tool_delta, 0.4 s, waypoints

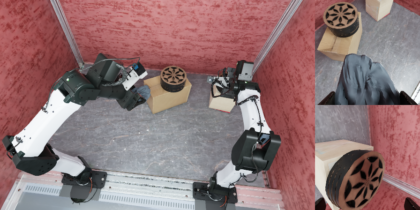R 368 663 597, 11 67 73, 14 -74 66, 95. L -60 533 410, 59 69 41, 57 -1 -82, 74. Camera 904, 2 83 56, 100 -3 0

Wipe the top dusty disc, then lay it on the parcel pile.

R469479519522494502501 L500500500500500500459
